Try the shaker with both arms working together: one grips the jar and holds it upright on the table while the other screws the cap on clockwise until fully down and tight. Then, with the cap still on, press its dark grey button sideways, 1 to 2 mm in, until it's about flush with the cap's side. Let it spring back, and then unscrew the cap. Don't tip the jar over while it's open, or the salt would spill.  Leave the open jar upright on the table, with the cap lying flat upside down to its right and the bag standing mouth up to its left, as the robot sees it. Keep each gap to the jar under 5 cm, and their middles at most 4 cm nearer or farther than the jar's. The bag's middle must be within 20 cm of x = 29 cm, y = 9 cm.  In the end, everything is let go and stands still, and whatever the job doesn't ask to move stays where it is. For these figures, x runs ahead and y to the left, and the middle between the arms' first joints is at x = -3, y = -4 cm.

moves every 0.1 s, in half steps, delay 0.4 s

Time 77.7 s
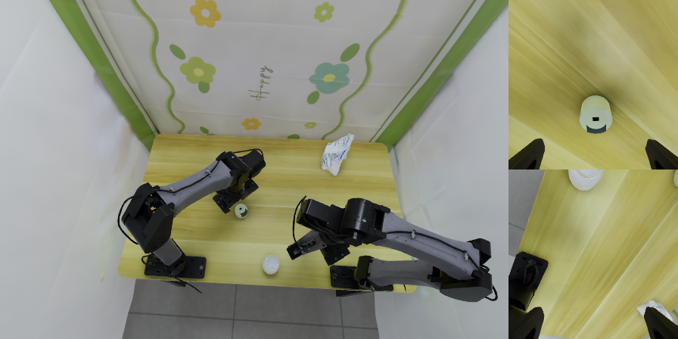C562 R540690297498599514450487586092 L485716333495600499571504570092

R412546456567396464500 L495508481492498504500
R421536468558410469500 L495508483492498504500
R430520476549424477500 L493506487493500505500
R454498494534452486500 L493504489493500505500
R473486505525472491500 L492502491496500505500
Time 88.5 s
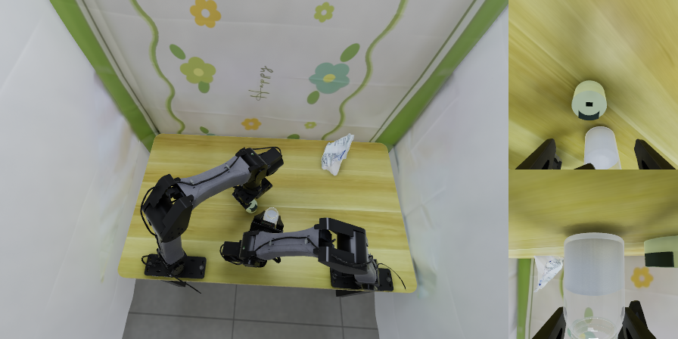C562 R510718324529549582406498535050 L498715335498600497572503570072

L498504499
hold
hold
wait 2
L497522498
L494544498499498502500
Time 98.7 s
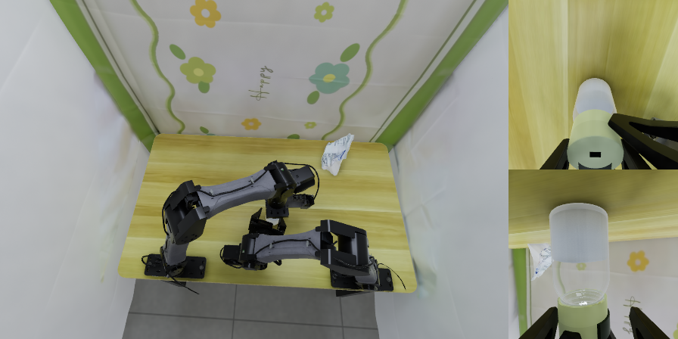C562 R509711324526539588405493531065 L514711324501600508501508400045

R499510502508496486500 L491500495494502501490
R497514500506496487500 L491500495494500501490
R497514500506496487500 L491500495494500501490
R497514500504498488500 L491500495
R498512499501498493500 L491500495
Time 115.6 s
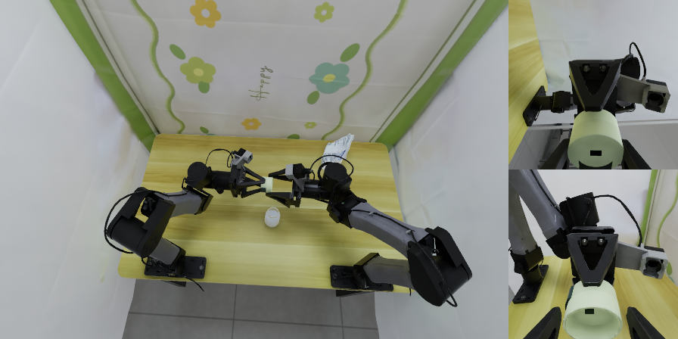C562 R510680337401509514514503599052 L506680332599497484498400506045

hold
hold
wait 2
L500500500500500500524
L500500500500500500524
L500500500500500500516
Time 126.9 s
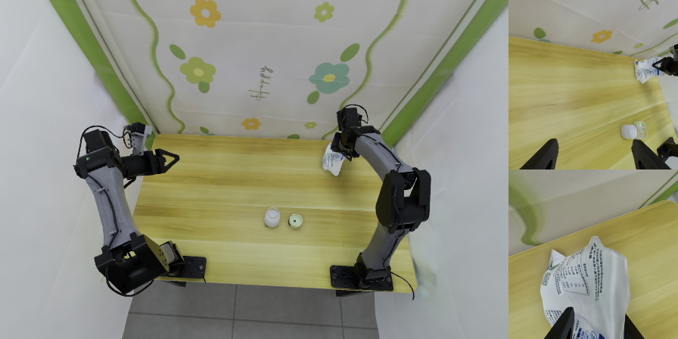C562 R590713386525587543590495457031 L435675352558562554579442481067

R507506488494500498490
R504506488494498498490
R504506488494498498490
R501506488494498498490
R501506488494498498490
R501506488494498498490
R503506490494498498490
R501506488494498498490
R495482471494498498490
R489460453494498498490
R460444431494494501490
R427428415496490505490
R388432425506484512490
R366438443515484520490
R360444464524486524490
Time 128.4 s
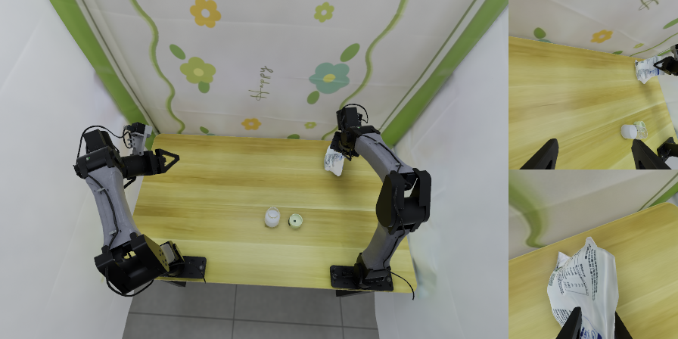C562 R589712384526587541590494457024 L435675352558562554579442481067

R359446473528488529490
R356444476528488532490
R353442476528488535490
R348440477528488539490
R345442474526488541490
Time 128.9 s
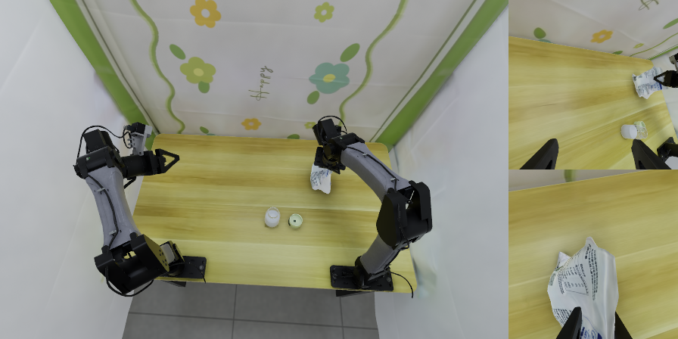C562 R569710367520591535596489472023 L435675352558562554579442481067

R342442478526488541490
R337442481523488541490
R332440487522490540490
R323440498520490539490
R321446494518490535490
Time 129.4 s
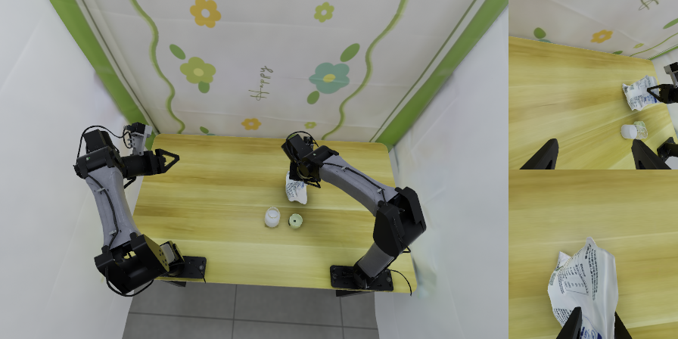C562 R544710357510591539599495486023 L435675352558562554579442481067

R330454480515488530490
R359462450512488527490
R381468424510486526490
R414472415510490526490
R439480416510492526490
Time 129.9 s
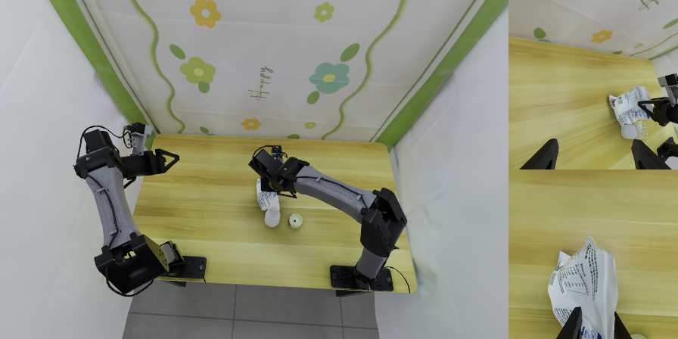C562 R517709349497590543600503501023 L435675352558562554579442481067

R466486443510500526490
R476476466511502529490
R480484480506502528490
R486494486503502525490
R483490489503502522490
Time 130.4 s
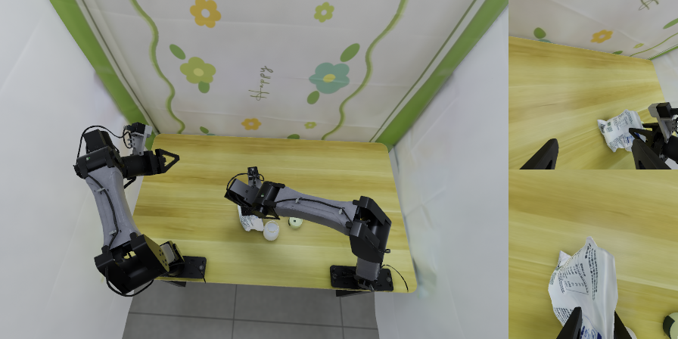C562 R503713332491590543599503514023 L435675352558562554579442481067

R479488491500500520490
R479486491499500517490
R479486491499500517490
R479486491498500516490
R479486491498500516490
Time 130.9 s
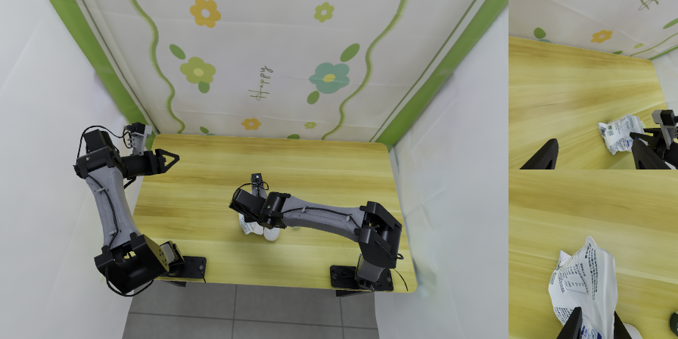C562 R504715329487588547599508513023 L435675352558562554579442481067

R479486491499500514490
R481488492499498514490
R479488494499498512490
R480486497500498510490
R483486499500500510490
R483486502501500508490
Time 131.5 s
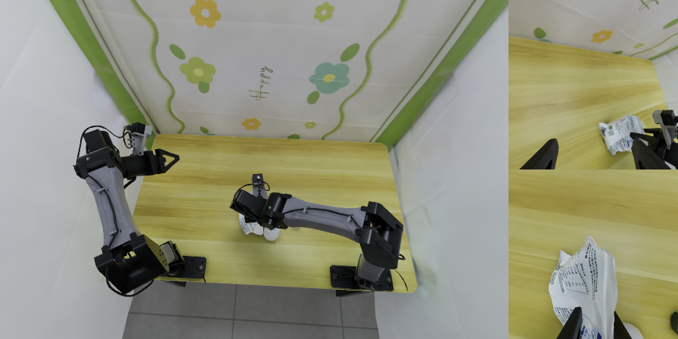C562 R504715329486587547599509512023 L435675352558562554580442481067

R486486504501500508490
R488486506502500507490
R491486505502500507490
R493488505
R495488506
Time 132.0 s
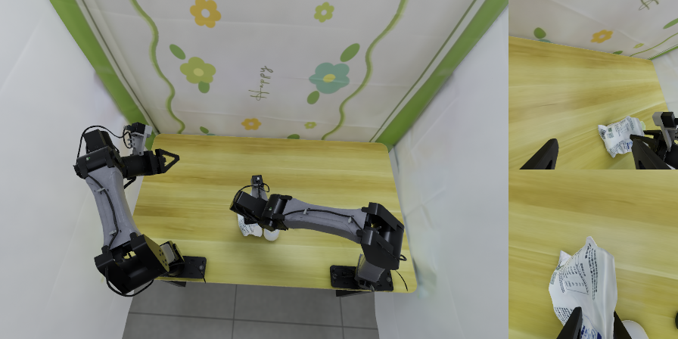C562 R503715327484587546599511513023 L435675352558562554580442481067

R498488509
R498488509
R498488509
R499488507
R499490507
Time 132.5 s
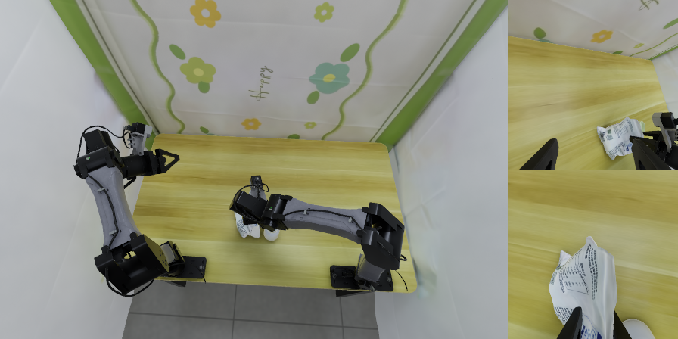C562 R502715327482588544598514514023 L435675352558562554580442481067

R499490507
R499494507
R499496507
R501498506
R501498506501502498528
R502498507501502498528
R503500505501502498522
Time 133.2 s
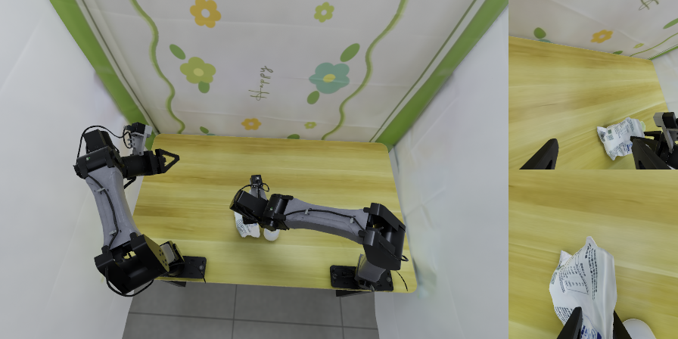C562 R501714327481587545598515514023 L435675352558562554580442481067

R511512499499502494500
R515522494497500490500
R516524492495500491500
R515494494495500491500
R513464493495500491500
R532430479496498492500
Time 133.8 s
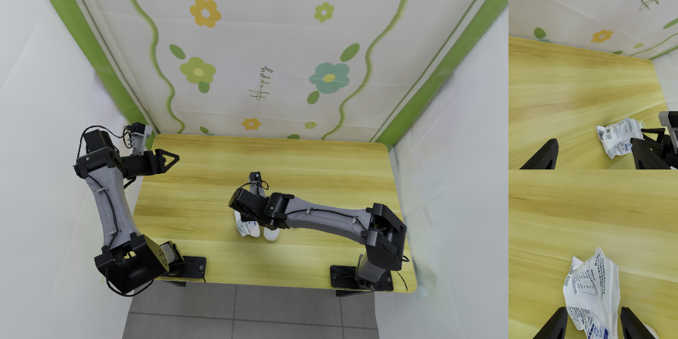C562 R499711329478585548597518513049 L435675352558562554580442481067

R549404470497498495500
R585408450496500492500
R603412436496500492500
R597438439495498491500
R586464446494498488500
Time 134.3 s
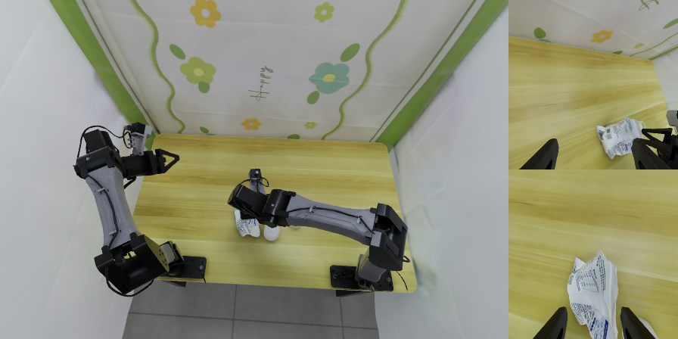C562 R499706329478585548598518513049 L435675352558562554580442481067

R562502463494498482500
R539526472490498480500
R526534480492498481500
R520532485492498484500
R517532485494498485500
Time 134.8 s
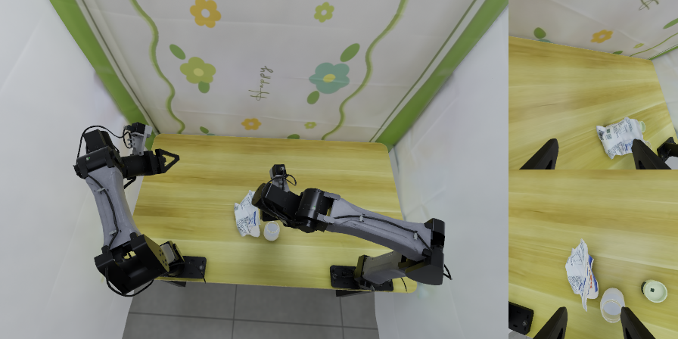C562 R514685321474583549597522513049 L435675352558562554580442481067

R514530486494498485500
R513526487494498488500
R508516493496500492500
R504514498497500495500
R500510500
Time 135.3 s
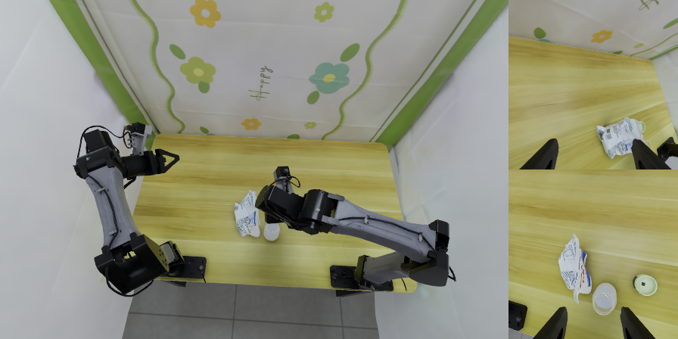C562 R517685319477584548597520513049 L435675352558562554580442481067

R497508500
R497506500
hold
hold
hold
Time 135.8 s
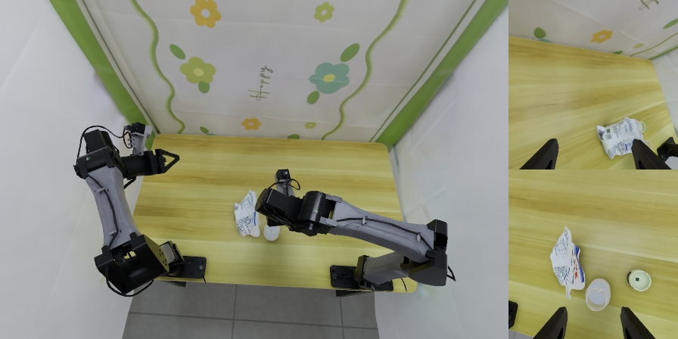C562 R519688318481586546598515513049 L435675352558562554580442481067

R505512491504480501530
R511524483507462501530
R515534474513434503516
R505518471517414514500
R495512471522400520500
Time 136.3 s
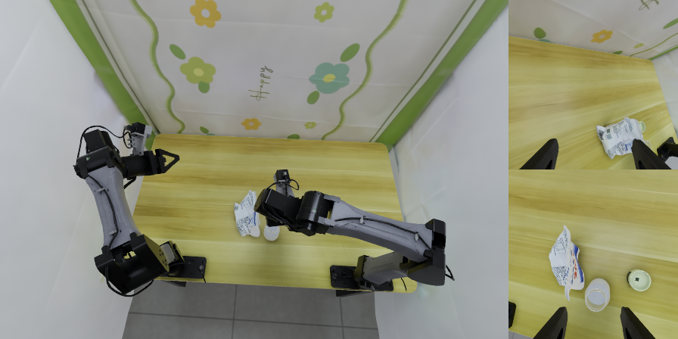C562 R519689318482587546598514513056 L435675352558562554580442481067

R485510473523394523500
R477514474524392521500
R473516473524392521500
R455514483521412522500
R441508494517434524500
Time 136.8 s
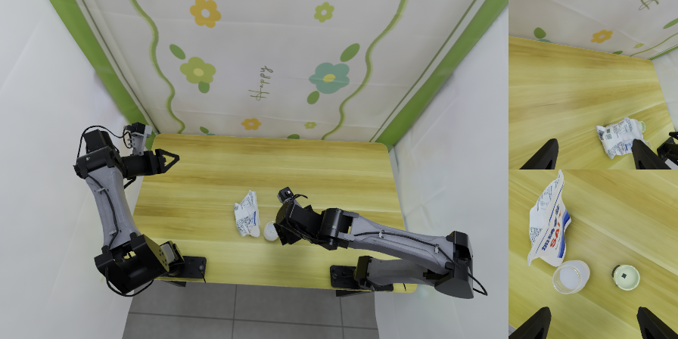C562 R529702312471587539586505551079 L435675352558562554580442481067

R438486502514456524500
R445476508511474524500
R458468508510484523500
R465470508507490521500
R469472506505492519500
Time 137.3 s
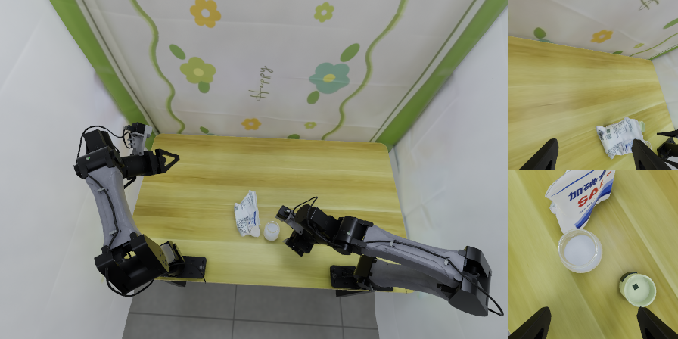C562 R530713309455586525552502585079 L435675352558562554580442481067

R471474505504492518500
R475476506503494515500
R482480504503496512500
R489486504502498507500
R494490501
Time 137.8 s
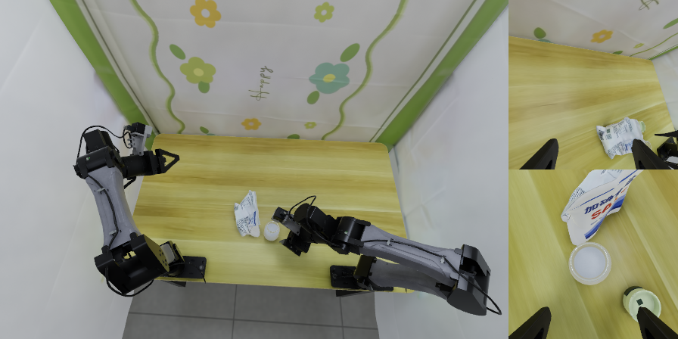C562 R526712310450583524546502589079 L435675351558562554580442481067

R499492502
R499494502
R499494502
R499494502
R499494502
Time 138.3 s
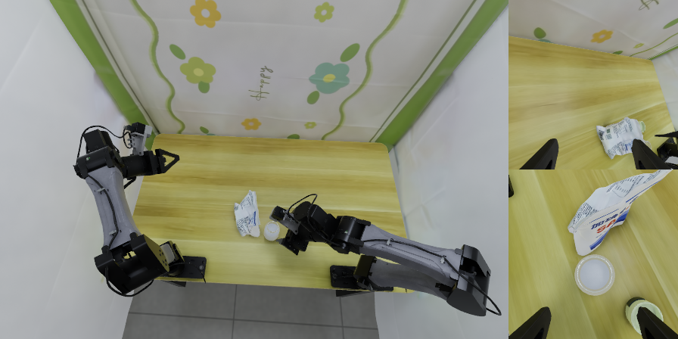C562 R523711310445580524544503590079 L435675351558562554580442481067

R499494502
R500494500
R499496502
R499496502
R500496500
R500496503
R500496503
R502498501
hold
R503502500
R503502500
R491518505
R480536510
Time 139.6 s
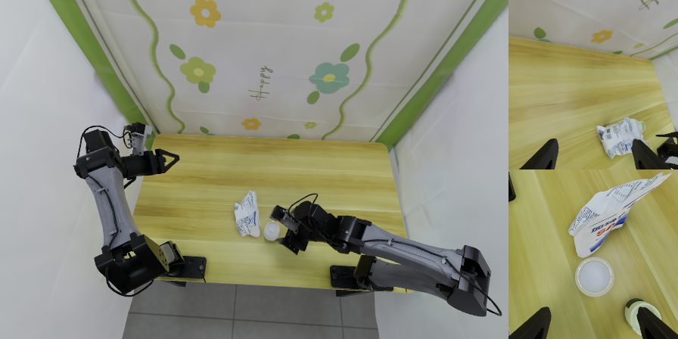C562 R523709310444580524544503590079 L435675351557562554580442481067

R468552515
R460562519
R462564519
R465564516
R478550508
R488534503
R497524498
R501526496
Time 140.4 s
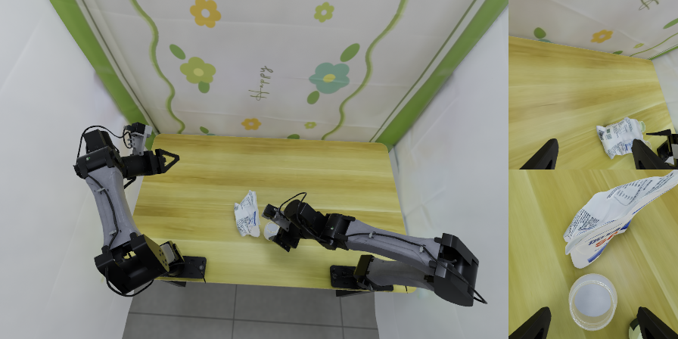C562 R517716314445580524544504590079 L435675351557562554580442481067

R503528492
R506530492
R506528492
R504518495
R501506498
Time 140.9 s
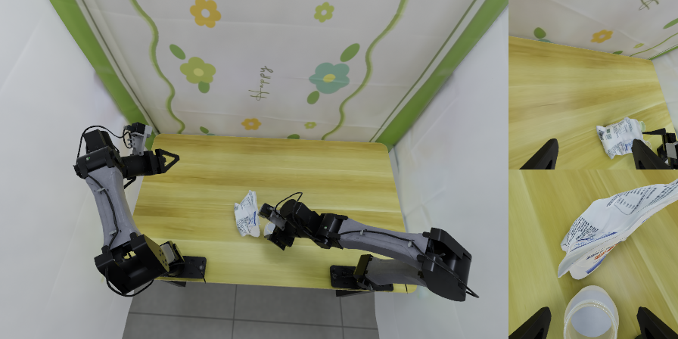C562 R514718315444579525544503590079 L435675351557562554580442481067

hold
hold
hold
hold
hold
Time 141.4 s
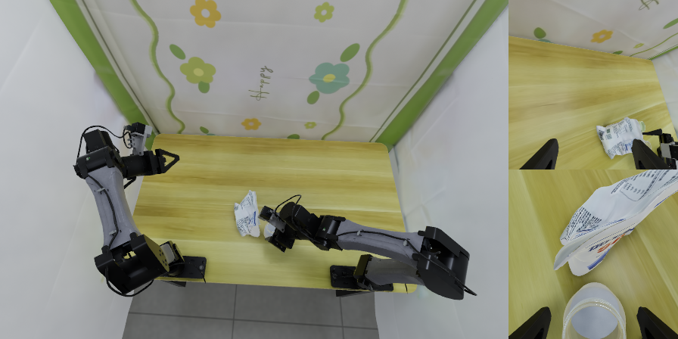C562 R515721314445580524544504590079 L435675351557562554580442481067

R501500498500500500460
R501500498500500500460
R500500500500500500474
R500500500500500500483
R500500500500500500483
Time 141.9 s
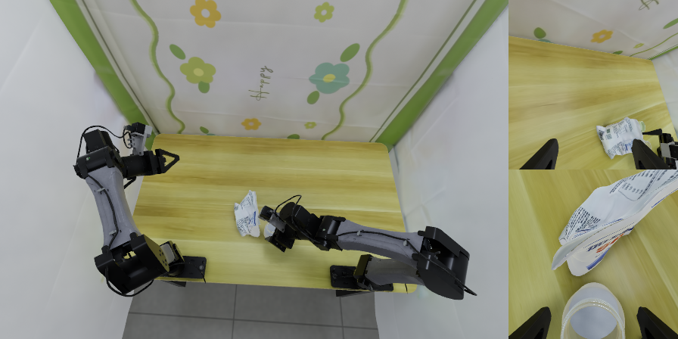C562 R515721314445580524544503590070 L435675351557562554580442481067

R500500500500500500483
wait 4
R504488511
R508476522
R515474542
R521474560
R517480556
R503486541500492503490
R490496520501488506490
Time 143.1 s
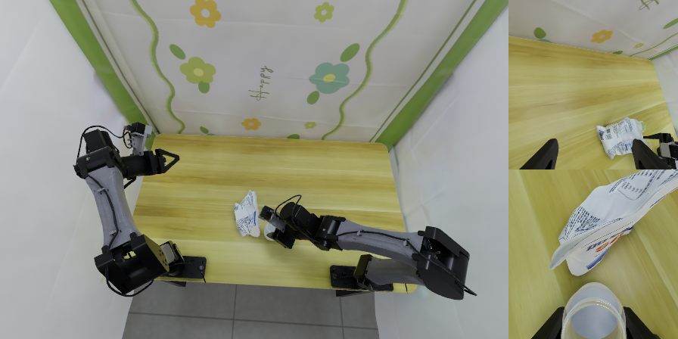C562 R516721315445580524545503589051 L435675351557562554580442481067

R487504513501488506490
R488504509499492504490
R492504507498492503490
R496504502497494500490
R498504503497494500490
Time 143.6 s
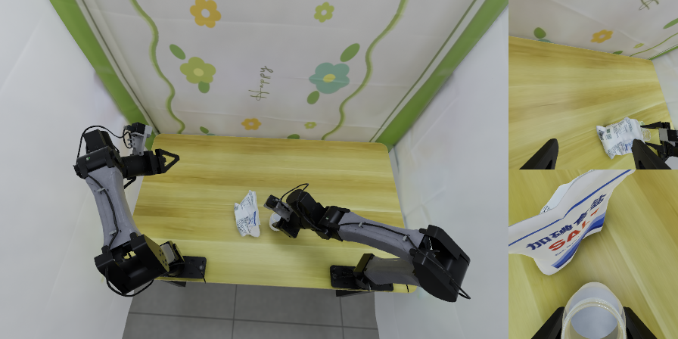C562 R520721323447580526547503588051 L435675351557562554580442481067

R499504502
R499504502
R499504502
R500504500
R501504498
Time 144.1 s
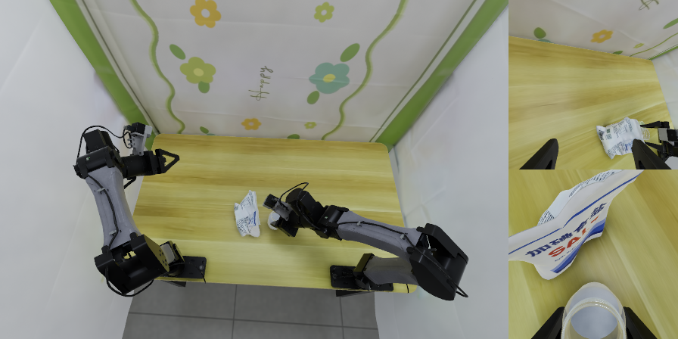C562 R519721324445579526546503589051 L435675351557562554580442481067

R501504498
R501504498
R501504498497500498531
R504502498497500498531
R504500498498500499522
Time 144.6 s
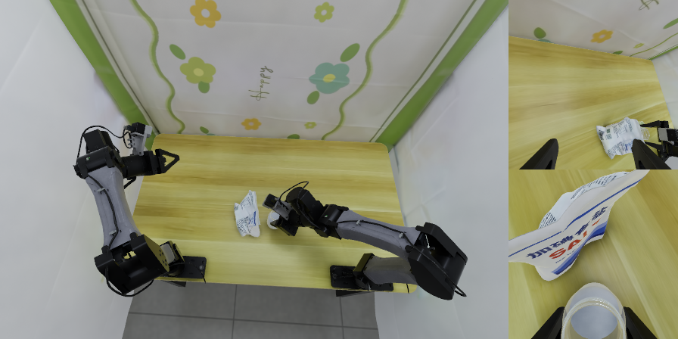C562 R518721325444579525544503590051 L435675351557562554580442481067

R501492498
R517468491
R534446483
R544414479
R547398476
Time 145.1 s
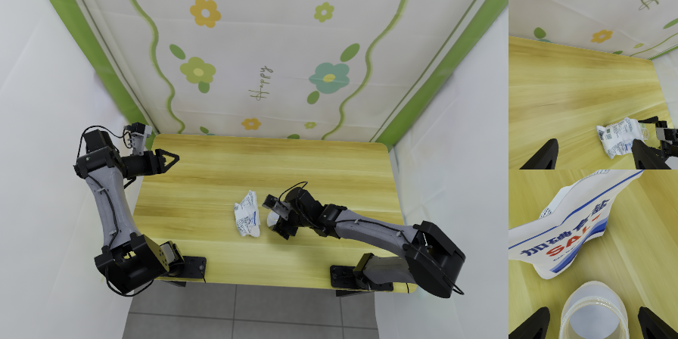C562 R519723324445580524544503590081 L435675351557562554580442481067

R539378477
R531370476
R526384477494498498500
R524406476494498495500
R524454476492498494500
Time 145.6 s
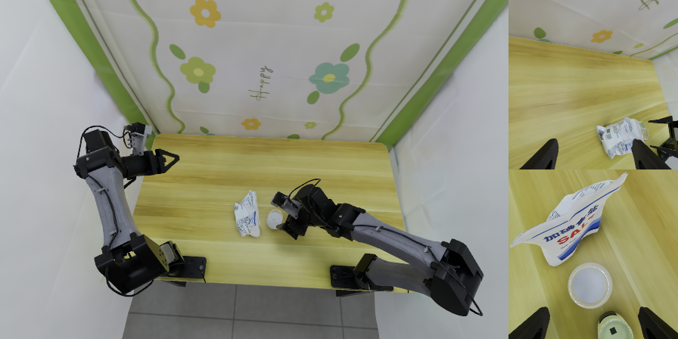C562 R525711323444579526545502589081 L435675351557562554580442481067

R519482479492498494500
R514494483494498498500
R506490489
R502484494
R498484496
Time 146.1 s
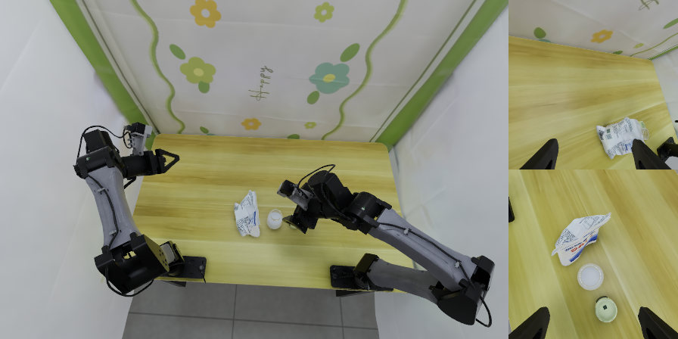C562 R528692321444579526545502589081 L435675351557562554580442481067

R500482497
R498484499
R497488500
R499494502
hold
